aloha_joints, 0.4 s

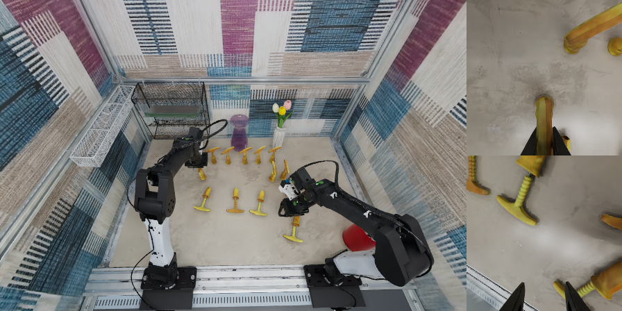R joints 23 78 49 -48 -20 13, 216 -149 89, 4 39 -92, 22 -90 -37, 37. L joints -11 115 95 -50 -1 -9, 458 221 108, 32 -4 -95, -3 -100 4, 12. Camera -113 60 883, 63 0 -78, -1 -100 -1
[-0.187, 2.006, 1.662, -0.878, -0.019, -0.158, 0.13, 0.406, 1.369, 0.847, -0.829, -0.347, 0.225, 0.40]

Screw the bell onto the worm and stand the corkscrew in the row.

[-0.173, 2.024, 1.632, -0.878, -0.039, -0.165, 0.00, 0.507, 1.333, 0.807, -0.996, -0.049, 0.775, 0.39]
